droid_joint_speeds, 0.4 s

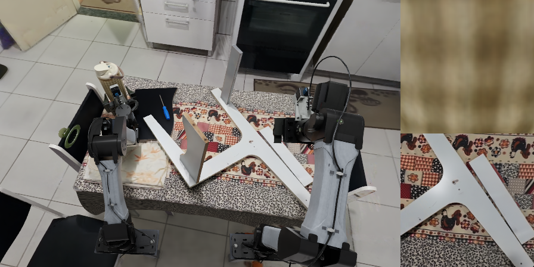R joints -12 78 99 -83 -6 -11, 282 -271 309, 48 1 -88, 2 -100 0, 92. L joints 7 139 69 75 -22 1, 577 369 103, 87 49 8, 49 -87 3, 91. Camera -86 -3 891, 52 0 -86, 4 -100 2

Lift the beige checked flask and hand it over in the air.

[0.00, 0.00, 0.00, 0.00, 0.00, 0.00, 0.00, 0.00, 0.00, 0.00, -0.02, 0.00, -0.01, 0.00]
